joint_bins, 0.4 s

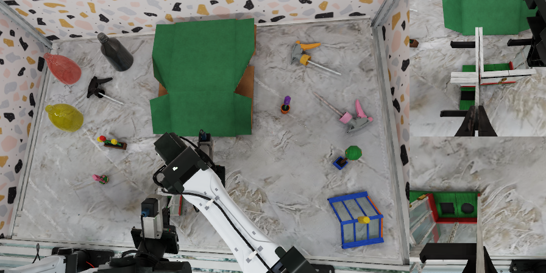R joints 44 99 81 -73 0 43, 223 -89 111, 0 -1 -100, 2 -100 1, 5. L joints -85 92 66 -55 -47 -78, 148 11 141, 74 -4 -67, -6 -100 0, 5. Camera 146 -210 844, 27 18 -95, 4 -98 -17

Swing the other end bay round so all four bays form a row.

122 135 141 122 128 99 0 126 86 91 166 140 187 0
